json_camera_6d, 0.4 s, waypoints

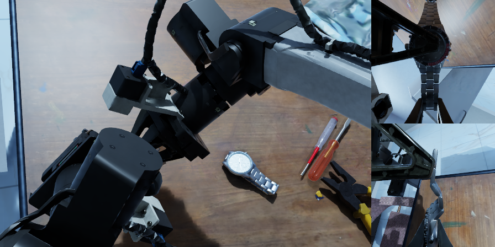R -71 47 635, -77 63 14, -38 -62 69, 13. L -114 25 578, -14 -44 89, -70 68 23, 20. Camera 698, 28 -44 -85
{"right": {"position": [-0.071, 0.047, 0.635], "rotation": [-0.514, -0.478, -0.712, -0.381, -0.617, 0.689], "gripper": 0.013}, "left": {"position": [-0.114, 0.025, 0.578], "rotation": [0.701, 0.587, 0.405, -0.699, 0.678, 0.228], "gripper": 0.020}}

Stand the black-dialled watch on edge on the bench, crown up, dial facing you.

{"right": {"position": [-0.071, 0.048, 0.627], "rotation": [-0.574, -0.594, -0.564, -0.235, -0.541, 0.808], "gripper": 0.009}, "left": {"position": [-0.114, 0.025, 0.578], "rotation": [0.701, 0.587, 0.405, -0.699, 0.677, 0.228], "gripper": 0.009}}
